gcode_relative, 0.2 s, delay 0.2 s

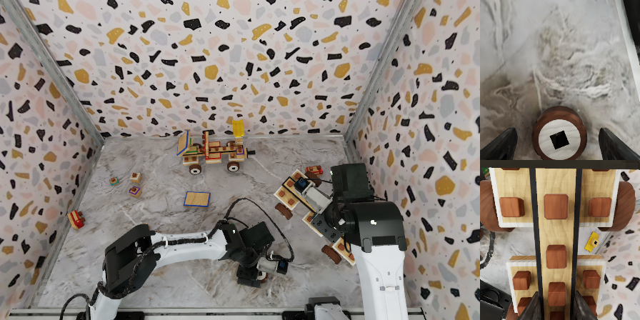R 195 -302 303, 50 0 -87, 62 -70 36, 31. L 140 -145 27, -12 -37 -92, -96 28 1, 79. Camera -118 -107 907, 63 2 -77, 0 -100 -3

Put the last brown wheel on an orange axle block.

T1 G91 G1 X0.0 Y0.0 Z0.0 A0.0 B0.0 C0.0 S0.0
T2 G91 G1 X-0.4 Y0.4 Z-1.0 A0.2 B0.0 C0.0 S67.6
